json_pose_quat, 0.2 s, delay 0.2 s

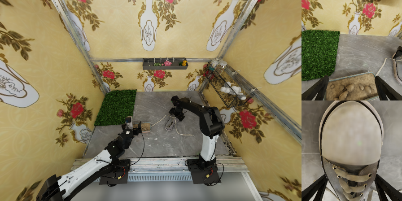R 369 -182 31, 3 -2 -100, -69 -72 -1, 91. L 257 179 157, 93 -16 -32, -13 -98 12, 92. Camera -51 52 789, 64 0 -77, -1 -100 -1
{"right": {"position": [0.369, -0.182, 0.031], "rotation": [0.001, 0.927, -0.374, 0.017], "gripper": 0.091}, "left": {"position": [0.257, 0.179, 0.157], "rotation": [0.087, 0.814, -0.019, 0.574], "gripper": 0.092}}

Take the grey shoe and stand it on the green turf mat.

{"right": {"position": [0.365, -0.176, 0.020], "rotation": [-0.001, 0.932, -0.363, -0.005], "gripper": 0.092}}
